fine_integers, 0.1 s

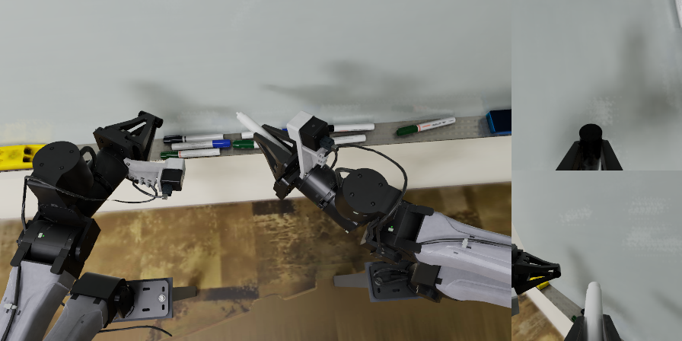R 235 -3 279, 74 67 -3, 66 -74 -15, 16. L 292 193 230, 81 -49 -32, -28 14 -95, 17. Camera 16 21 811, 29 -1 -96, -7 -100 -1
23548,-338,27883,-18263,-5489,-16752,1587,29179,19287,23049,-10915,18821,-13722,1746

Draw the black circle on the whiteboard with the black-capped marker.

22091,-1569,25024,-17841,-4912,-15979,0,30565,15640,24198,-9452,19576,-14871,0
